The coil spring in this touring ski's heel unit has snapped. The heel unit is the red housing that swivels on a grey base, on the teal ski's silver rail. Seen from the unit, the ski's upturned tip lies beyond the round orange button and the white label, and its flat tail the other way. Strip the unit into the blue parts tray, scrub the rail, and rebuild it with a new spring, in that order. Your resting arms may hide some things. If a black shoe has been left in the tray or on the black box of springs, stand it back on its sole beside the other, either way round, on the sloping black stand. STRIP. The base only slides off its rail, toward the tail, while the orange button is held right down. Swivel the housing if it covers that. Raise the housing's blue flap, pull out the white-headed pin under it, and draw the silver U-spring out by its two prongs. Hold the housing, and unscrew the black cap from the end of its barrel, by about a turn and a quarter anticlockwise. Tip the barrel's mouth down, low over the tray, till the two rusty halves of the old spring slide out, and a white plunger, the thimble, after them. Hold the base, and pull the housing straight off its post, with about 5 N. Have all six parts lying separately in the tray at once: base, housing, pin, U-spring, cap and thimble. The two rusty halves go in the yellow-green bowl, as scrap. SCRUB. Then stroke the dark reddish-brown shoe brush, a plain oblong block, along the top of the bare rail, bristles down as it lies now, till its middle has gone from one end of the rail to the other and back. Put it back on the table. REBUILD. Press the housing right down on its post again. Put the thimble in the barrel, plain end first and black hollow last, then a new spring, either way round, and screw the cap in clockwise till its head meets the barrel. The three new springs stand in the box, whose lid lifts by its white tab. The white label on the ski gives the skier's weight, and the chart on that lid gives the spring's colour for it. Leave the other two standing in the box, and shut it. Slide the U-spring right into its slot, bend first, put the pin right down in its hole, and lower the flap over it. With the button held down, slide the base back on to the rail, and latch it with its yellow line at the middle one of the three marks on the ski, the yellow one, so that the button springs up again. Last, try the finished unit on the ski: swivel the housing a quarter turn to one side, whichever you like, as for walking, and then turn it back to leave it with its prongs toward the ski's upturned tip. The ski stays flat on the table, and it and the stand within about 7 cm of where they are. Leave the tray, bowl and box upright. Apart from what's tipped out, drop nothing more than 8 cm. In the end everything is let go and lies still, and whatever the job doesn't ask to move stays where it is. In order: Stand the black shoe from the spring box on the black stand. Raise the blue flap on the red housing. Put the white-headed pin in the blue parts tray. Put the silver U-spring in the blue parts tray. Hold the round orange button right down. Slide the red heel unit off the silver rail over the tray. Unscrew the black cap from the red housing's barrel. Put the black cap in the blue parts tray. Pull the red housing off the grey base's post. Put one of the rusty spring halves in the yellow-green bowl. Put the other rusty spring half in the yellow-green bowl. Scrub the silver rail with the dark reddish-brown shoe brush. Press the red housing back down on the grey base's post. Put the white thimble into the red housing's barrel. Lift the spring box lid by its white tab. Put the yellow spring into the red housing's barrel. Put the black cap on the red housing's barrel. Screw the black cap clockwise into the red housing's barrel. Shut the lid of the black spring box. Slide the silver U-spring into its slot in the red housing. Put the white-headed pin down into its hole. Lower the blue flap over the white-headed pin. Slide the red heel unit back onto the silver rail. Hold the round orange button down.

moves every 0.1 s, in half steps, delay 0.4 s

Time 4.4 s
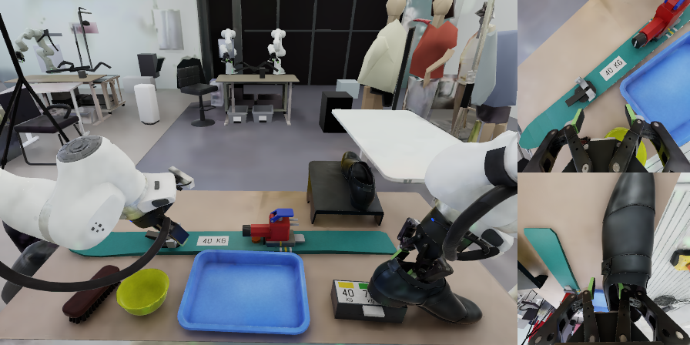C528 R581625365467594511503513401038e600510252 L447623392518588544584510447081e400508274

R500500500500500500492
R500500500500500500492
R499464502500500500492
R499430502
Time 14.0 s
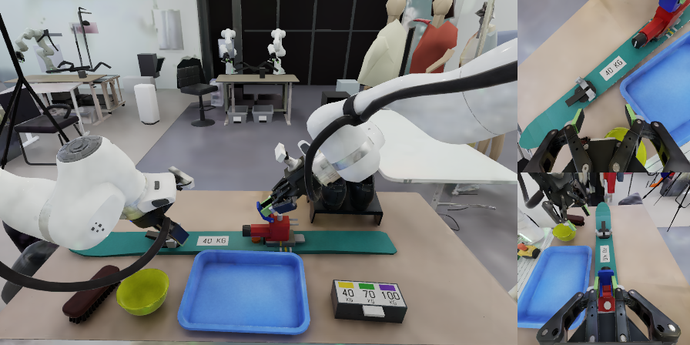C528 R504618412424565498498501600023e598520317 L447623392518588544584510447081e400508274

hold
hold
hold
hold
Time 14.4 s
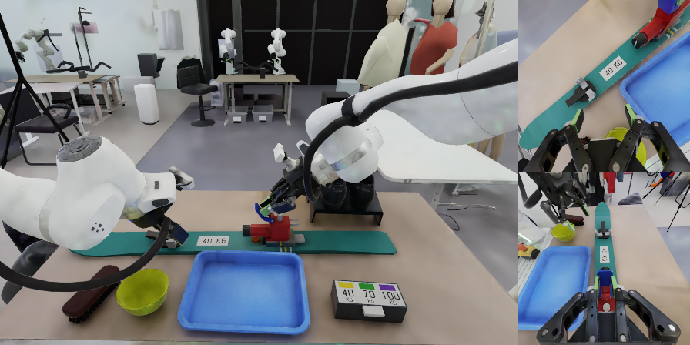C528 R504618412424565498499501600023e598521318 L447623392518588544584510447081e400508274

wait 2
R528514501
R557528501
R564532501
R545522500
R514508500
R504502498
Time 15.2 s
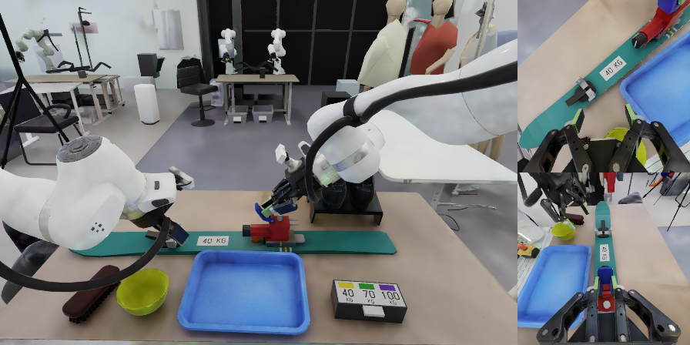C528 R508619412424565498499501600023e599521318 L447623392518588544584510447081e400508274

R500498500502502501477
R502500501502502501477
R502502501502502501479
R499502502500500500487
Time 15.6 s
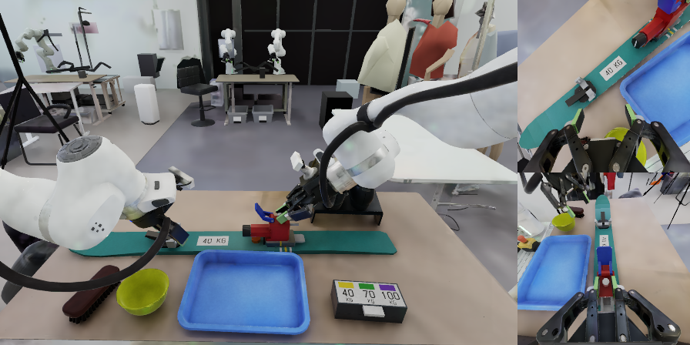C528 R516623412424565498498501600023e601520318 L447623392518588544584510447081e400508274

R499502502500500500487
R499502502500500500487
R499464502
R499428502497502501490
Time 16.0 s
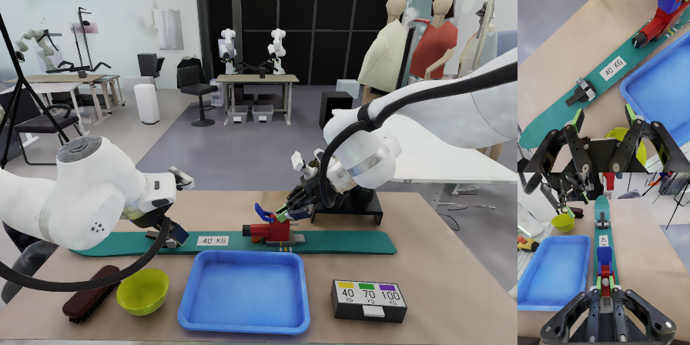C528 R516623412424565499499500600014e601520317 L447623392518588544584510447081e400508274

R485414483471524493490
R476434468447540487490
R478474472463528488490
R471488467462532490490
R461500454447548487490
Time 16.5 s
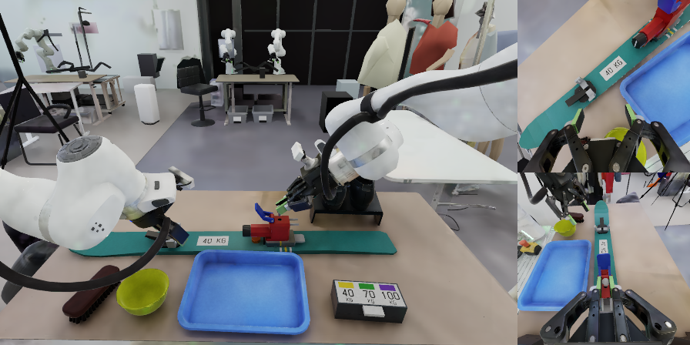C528 R515614412424565499503505600014e600518314 L447623392518588544584510447081e400508274

R440508435441552481490
R440508438445556479490
R451522443444558480490
R452528445446558480490
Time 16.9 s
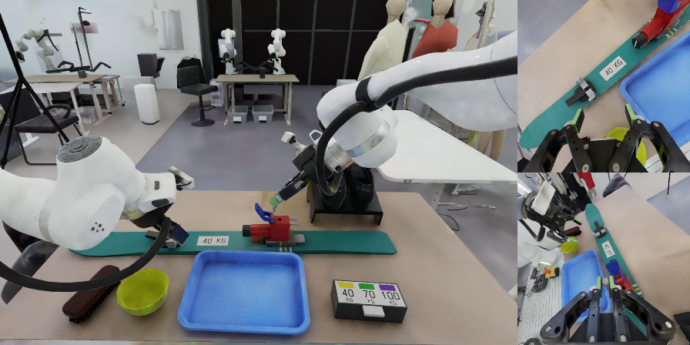C528 R510608405428570496531537587014e597515307 L447623392518588544584510447081e400508274

R447530445447560478490
R448534448449562479490
R450540449450564478490
R451544450453562477490
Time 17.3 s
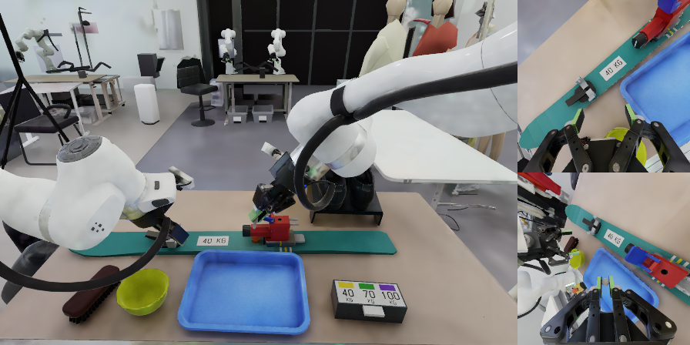C528 R498611392436577493567560544014e593513303 L447623392518588544584510447081e400508274

R454544454456562476490
R471526474474538485490
R472528477474540485490
R467542469462560481490
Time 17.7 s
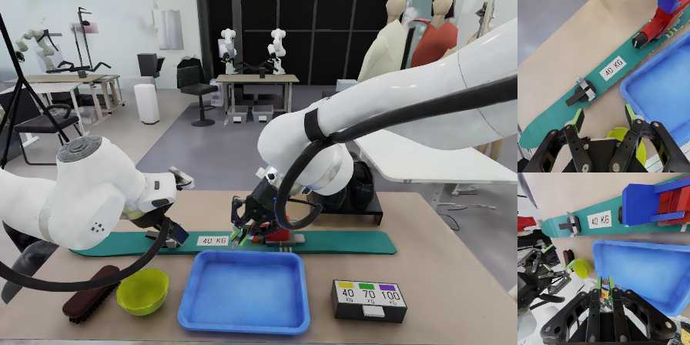C528 R487619380445583489583554486014e589514303 L447623392518588544584510447081e400508274

R454562454460566474490
R461570465462568473490
R477570480462568473490
R489562495478542483490
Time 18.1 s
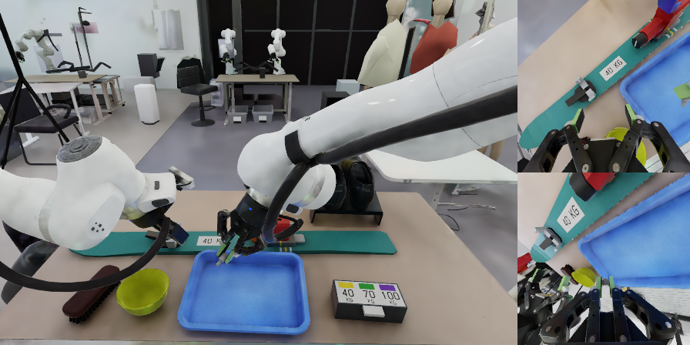C528 R481626372451586487575534444014e585516305 L447623392518588544584510447081e400508274

R491552499493516493490
R500524504
R501508503
R497498501500500500517
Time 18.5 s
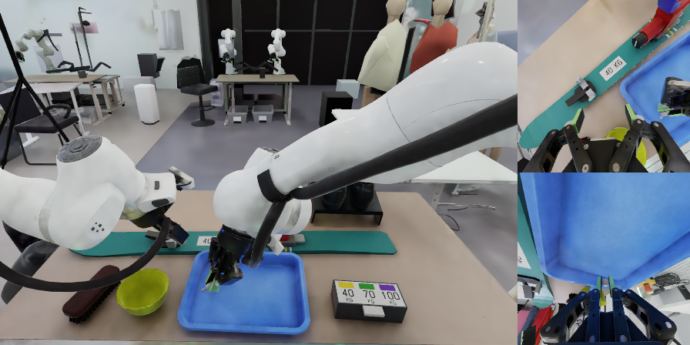C528 R474641365460590483543502410014e577521310 L447623392518588544584510447081e400508274

R497500501500500500517
R500500500500500500517
R500500500500500500509
hold
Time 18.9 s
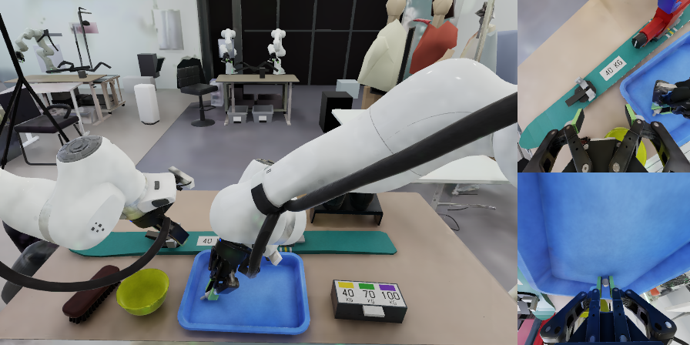C528 R474646365461591483539500408014e575524313 L447623392518588544584510447081e400508274

hold
hold
R511472505503494499512
R522444510504490500512
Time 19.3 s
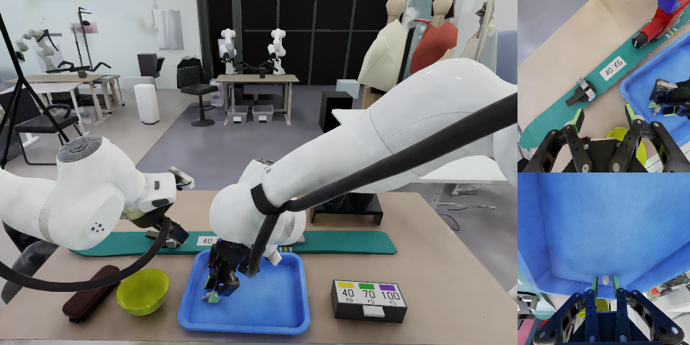C528 R474646365461591483539500408031e575524313 L447623392518588544584510447081e400508274

R531418515517462499510
R531420515529434500500
R533430523532426499500
R539434532532426499500
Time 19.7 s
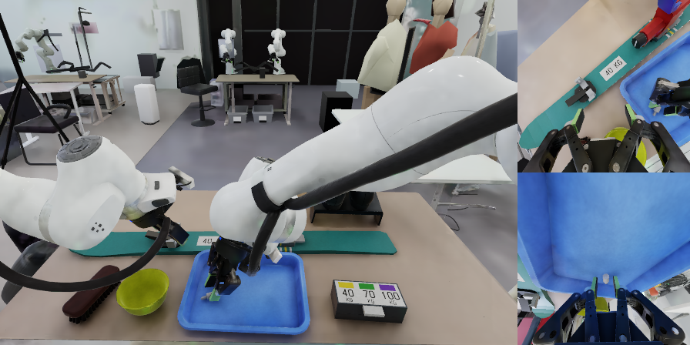C528 R474642366461591484541501409037e576523311 L447623392518588544584510447081e400508274

R551442542528426497500
R552448541525426497500
R557458548524424496500
R561466553524424496500
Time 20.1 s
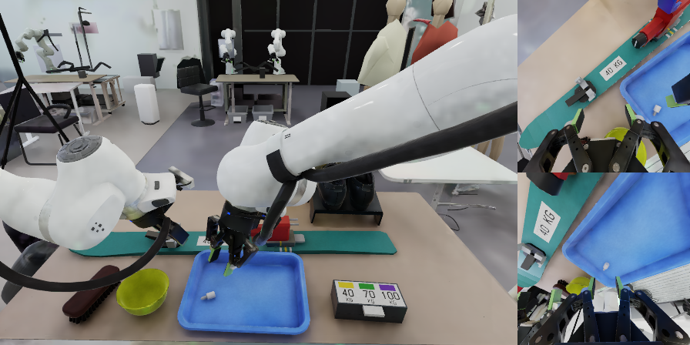C528 R481626370468594487577518439042e581517305 L447623392518588544584510447081e400508274

R560474555522424495500
R561478556519424496500
R565486558518422495500
R565492561517422492500
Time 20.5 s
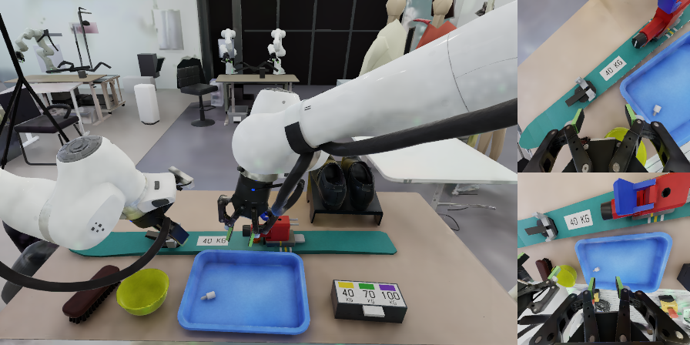C528 R492615380477597490597523495042e585515303 L447623392518588544584510447081e400508274

R563504562515422491500
R561508561513422491500
R561516561510422492500
R561522561510422492500
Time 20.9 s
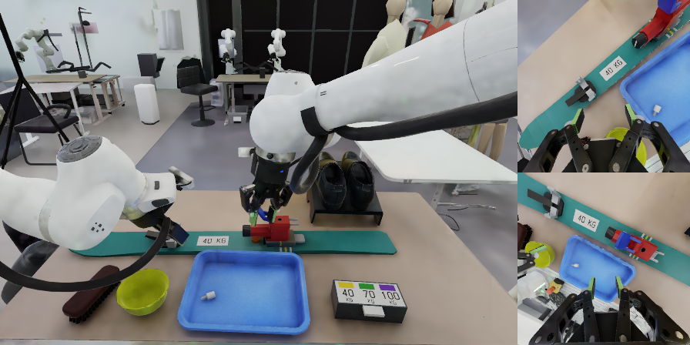C528 R506611392485599494583516553042e588515305 L447623392518588544584510447081e400508274

R559534557509422489500
R555542555509422489500
R530528531504456493500
R507508512501490498500
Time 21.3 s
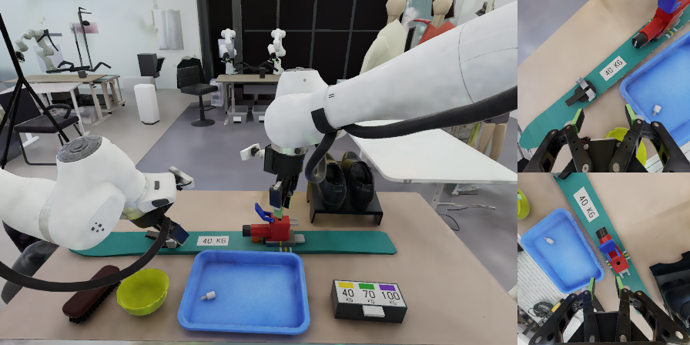C528 R519613404494600497539505592042e589517310 L447623392518588544584510447081e400508274

R496494500
hold
R504502500
hold
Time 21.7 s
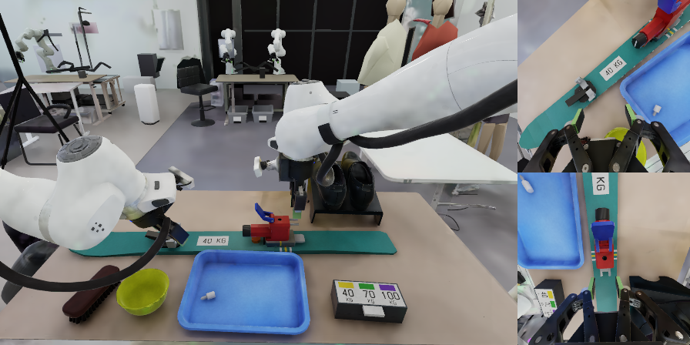C528 R528620412500600500499500600042e590520315 L447623392518588544584510447081e400508274

hold
hold
hold
hold
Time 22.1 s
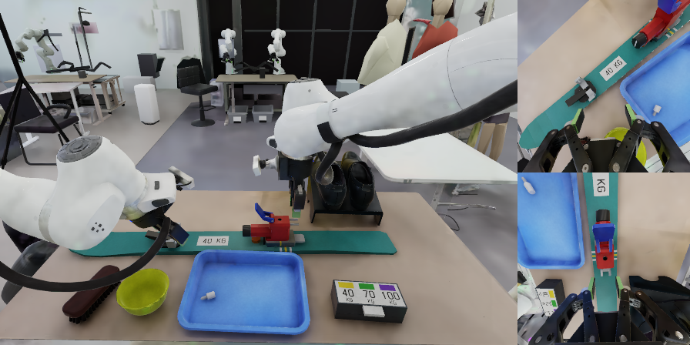C528 R527619412500600500499500600042e590520315 L447623392518588544584510447081e400508274

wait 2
R500528500
R500554500
R501560503
R501542506
R501514503
R498504499
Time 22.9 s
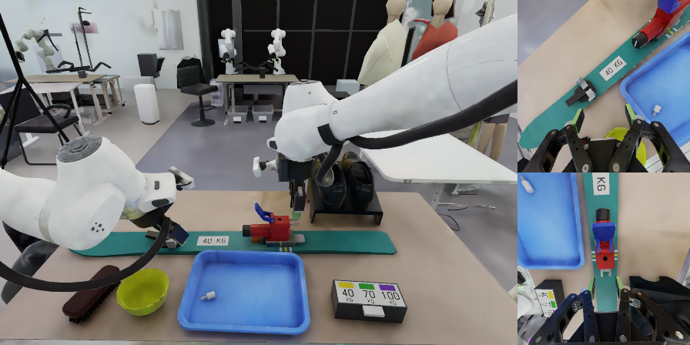C528 R527622412500600500499500600042e590520315 L447623392518588544584510447081e400508274

R500502500500500500460
R502502501500500500460
R500502500500500500460
R500500500500500500469
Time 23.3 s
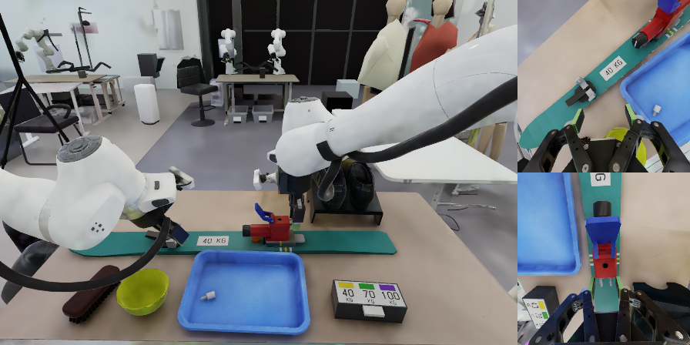C528 R527629412500600500499500600042e589522318 L447623392518588544584510447081e400508274

R500500500500500500473
R500500500500500500473
R498500489500530500473
R497500479500562500490
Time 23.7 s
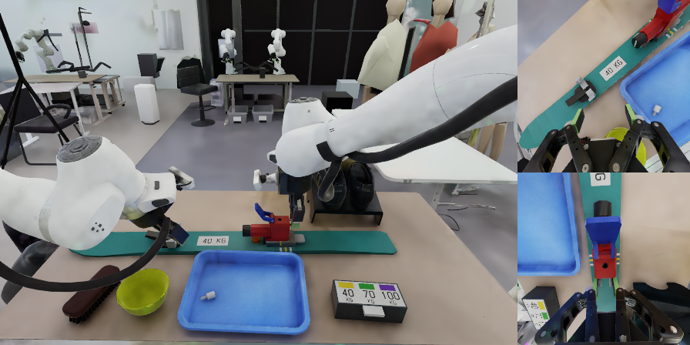C528 R528630412500600500499500600028e589522318 L447623392518588544584510447081e400508274

R493500474500572500490
R492500476500570500490
R490500479500570500490
R487500480500570500490
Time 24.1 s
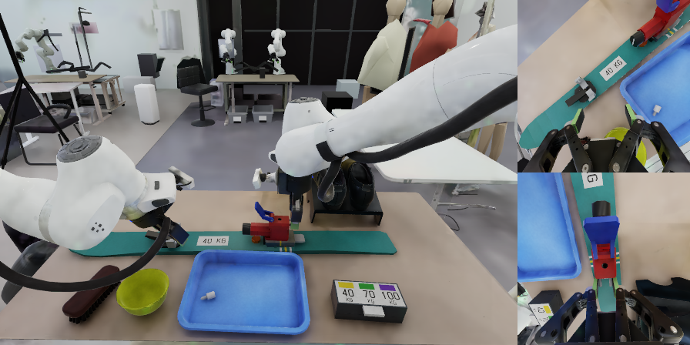C528 R527630411500600500515500599028e589522317 L447623392518588544584510447081e400508274

R483500482500570500490
R482500484500570500490
R480500487501572498490
R479500489501572498490
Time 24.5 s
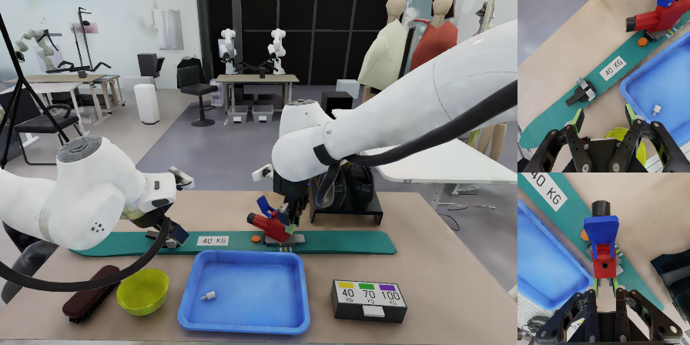C528 R525630406500600500564500577028e587520314 L447623392518588544584510447081e400508274

R475500494500570500490
R476500497500570500490
R476500504500570500490
R476500504498570499490
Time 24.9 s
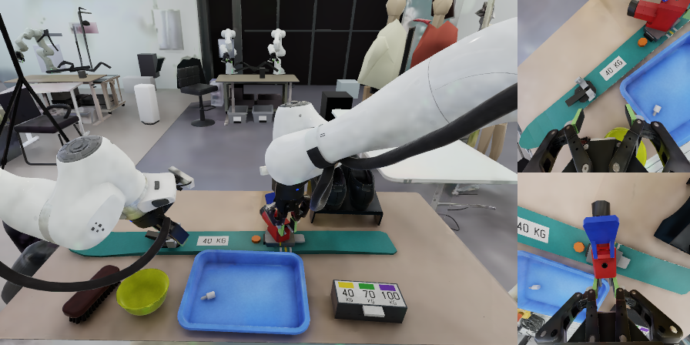C528 R521630403500600500594500533028e585520312 L447623392518588544584510447081e400508274

R476500508498572499490
R478500512498572499490
R479500515500570500490
R480500516500570500490
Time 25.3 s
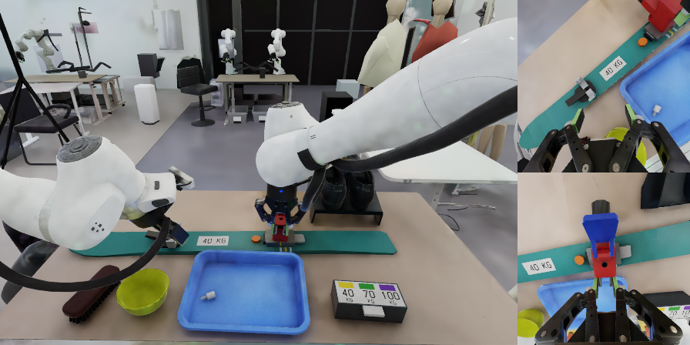C528 R516630402500600500598500481028e582521312 L447623392518588544584510447081e400508274

R484500518498570499490
R484500521498570499490
R488500523498572499490
R490500522498572499490
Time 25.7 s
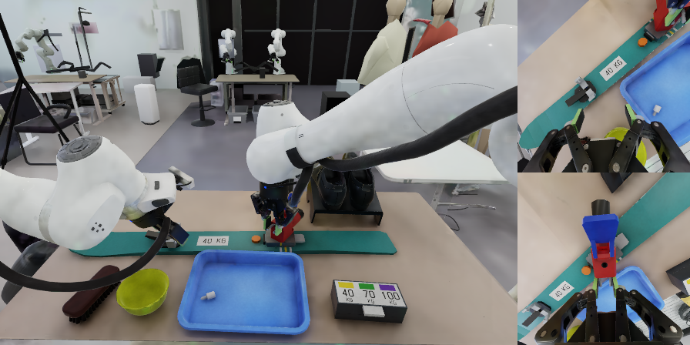C528 R511630405499600500574501433028e579523314 L447623392518588544584510447081e400508274

R495500523498570499490
R497500524500570500490
R497502515500540500490
R498502503498508499490
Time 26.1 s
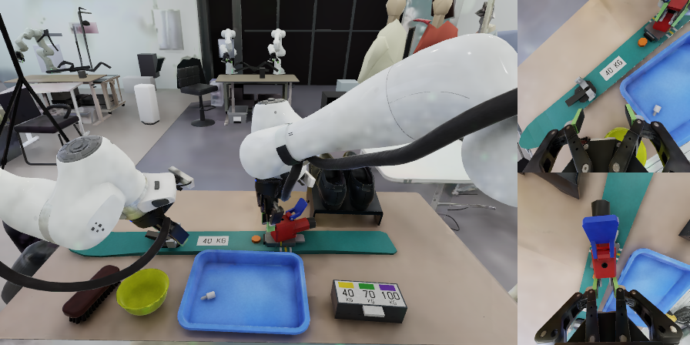C528 R509630409500600500529500404028e575526316 L447623392518588544584510447081e400508274

R488500500
R478500500
R463500502
R457500504
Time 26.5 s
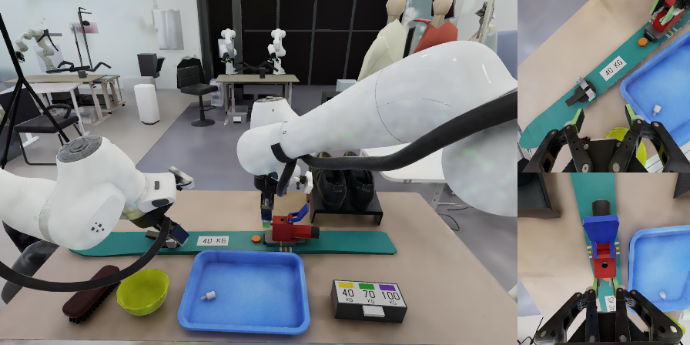C528 R508630413500600500492500400028e573528318 L447623392518588544584510447081e400508274

R453500506
R453500506
R472500503
R492500502
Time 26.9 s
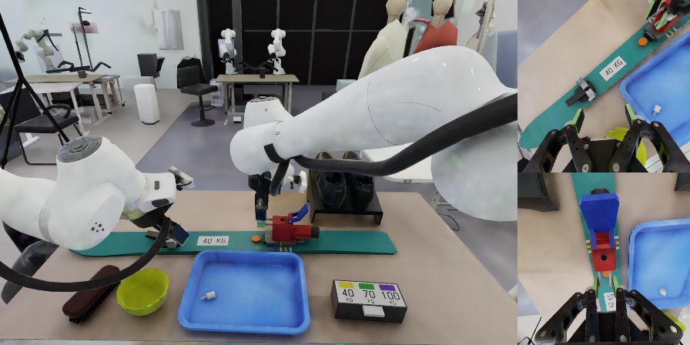C528 R503630413500600500492500400028e571531319 L447623392518588544584510447081e400508274

R504498500
hold
hold
hold
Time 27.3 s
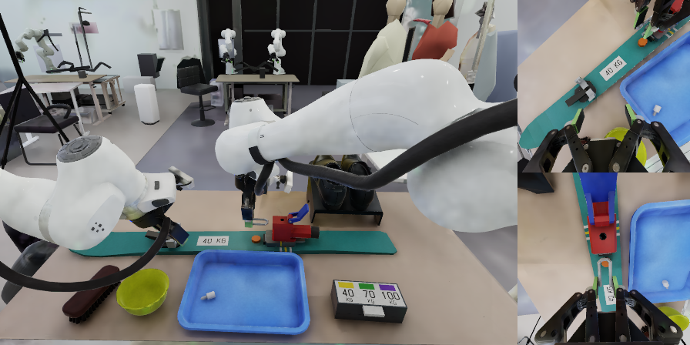C528 R496630414500600500492500400028e567535321 L447623392518588544584510447081e400508274

hold
hold
hold
R504462479
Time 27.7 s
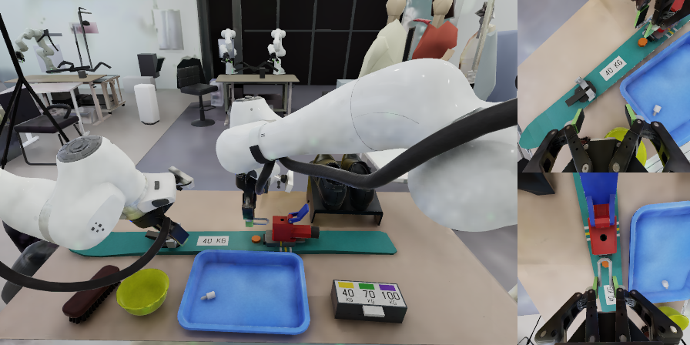C528 R496630414500600499492499400028e567534320 L447623392518588544584510447081e400508274

R509426456
R517406430
R518422424
R520452418500498500490
R520460410
R523476401
R523494401500498500490
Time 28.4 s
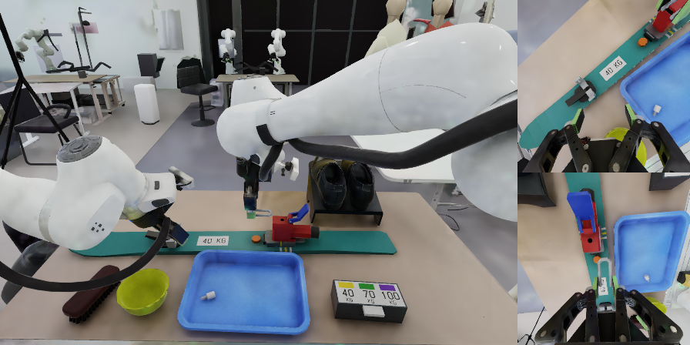C528 R498615404500600499492499400028e572525312 L447623392518588544584510447081e400508274

R522528407
R518546412
R517570425
R514580438501498503490
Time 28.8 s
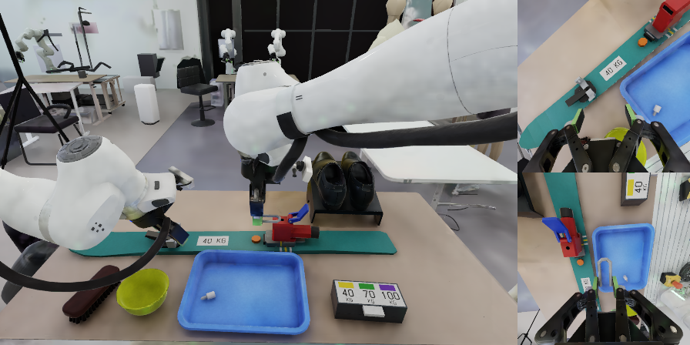C528 R502607384500600499494499400028e581515299 L447623392518588544584510447081e400508274

R510594459
R505598470
R499602483
R497604491
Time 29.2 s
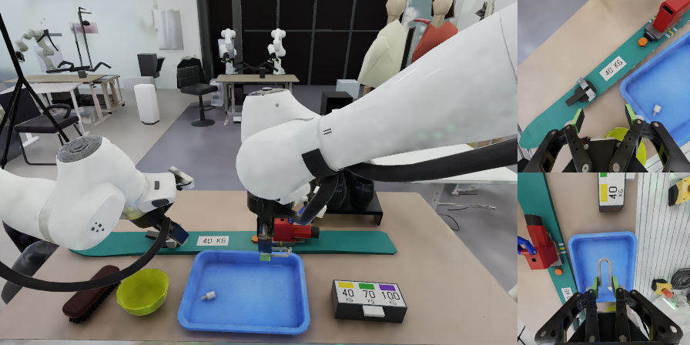C528 R506618367501600498495498400028e587511291 L447623392518588544584510447081e400508274

R497578498
R497552501
R496516502
R496506502
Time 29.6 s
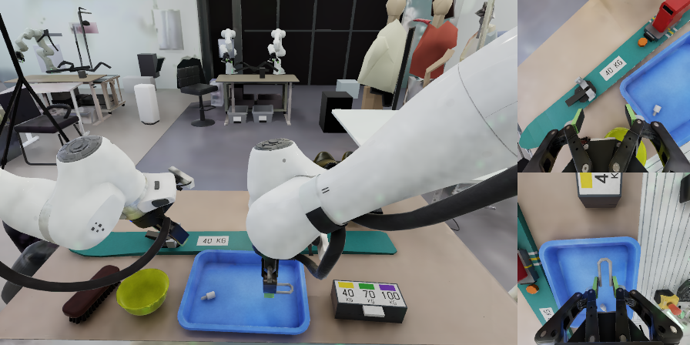C528 R508639360500600498496498400028e584512293 L447623392518588544584510447081e400508274

R496502502500498500515
R496504502500498500515
R498504503500500500515
R498502503500502500509
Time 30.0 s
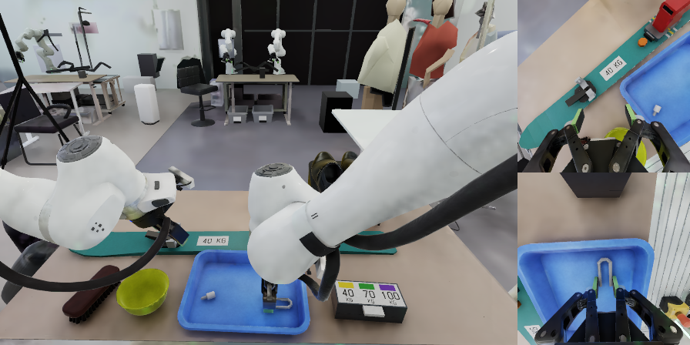C528 R508648360500600498496498400028e580514297 L447623392518588544584510447081e400508274

R498500503
hold
hold
hold
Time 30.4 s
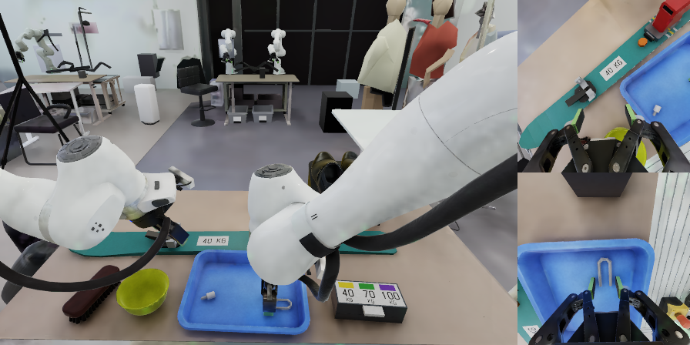C528 R508648360500600498497498400042e580514297 L447623392518588544584510447081e400508274

hold
hold
hold
R500472500500500500522 L544508516489524498460
R499442502499500502522 L588516533480548494460
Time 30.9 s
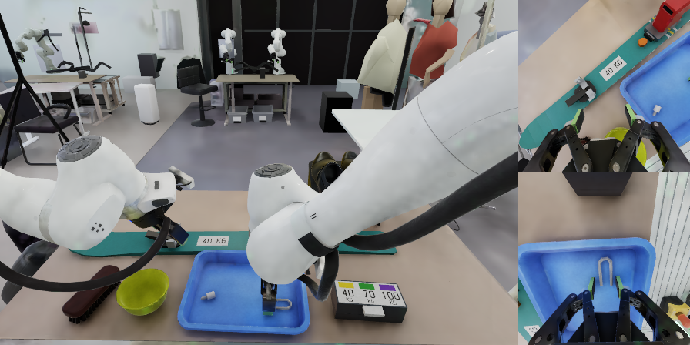C528 R508648360500600498496498400043e580514297 L447623392518588544584510447081e400508275

R506418532501500506520 L616520548480558490460
R512420562501500510511 L609516549488558490460
R519446593501502510500 L606516542496556483460
R517458596500502512500 L608514546501554479460
R513468599500502512500 L602518544509550470460
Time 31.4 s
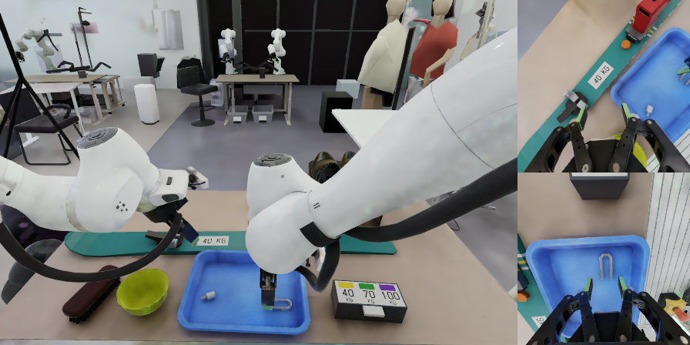C528 R507640362499600499496499400057e582513295 L459625395527591532570504429066e402509284

R508482558498500506500 L566508526505530477465
R506482561500500504500 L564506529507532471474
R505476577502502508500 L583506530512544455482
R517466611501502513500 L608514546515548436491
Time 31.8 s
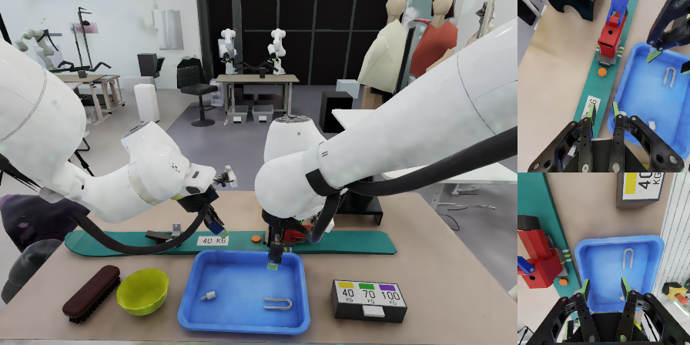C528 R511629380491600500494500400064e585513297 L481629403547587515536497407031e415513300

R521470608500500512500 L559518533510526459500
R507466600500500512500 L519498515503506485500
R502478556498500506500 L500484496
R503494518 L500492493
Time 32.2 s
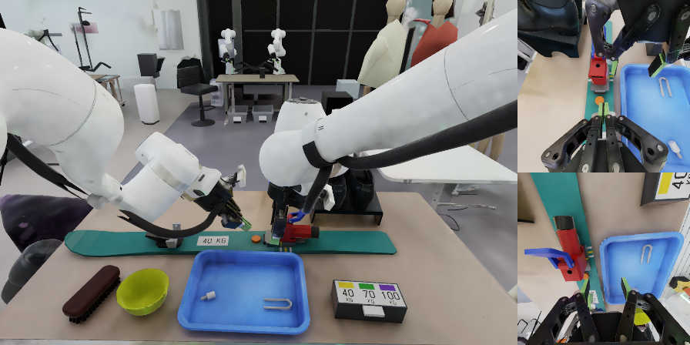C528 R513624396486599502493501400064e584515303 L497631409571571503507498400000e421519310

R495502492 L498508499
R498498496
R504498500
hold
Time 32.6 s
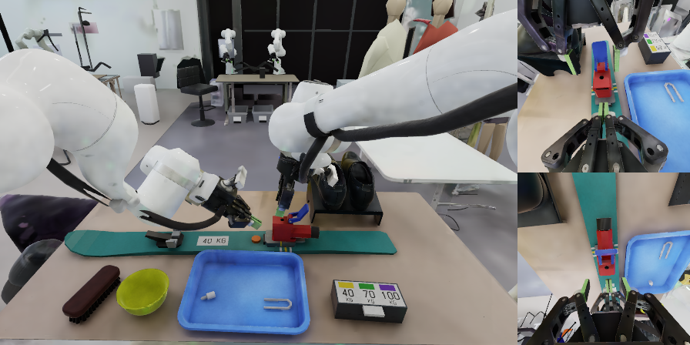C528 R516619413480598501492500400064e583520311 L502631412579561500500500400000e423524318

hold
hold
hold
hold
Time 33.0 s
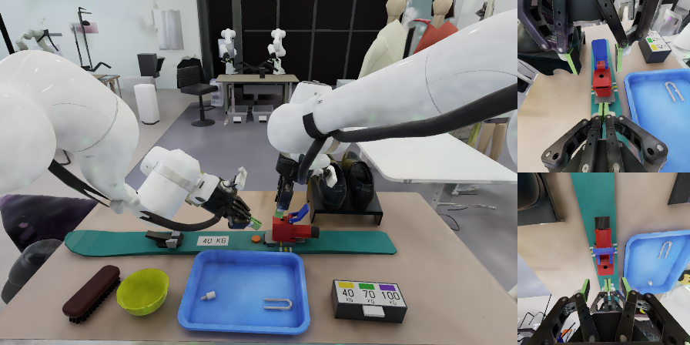C528 R515619412480598501492500400064e582520311 L502632412579561500500500400000e424525318

hold
R500524500 L498524499500498500500
R500548500 L498548499
R499566502 L500550500
R496562502 L502530504501498498500
R497542501 L501508506
R497532501 L501508503
R496516502 L502510501
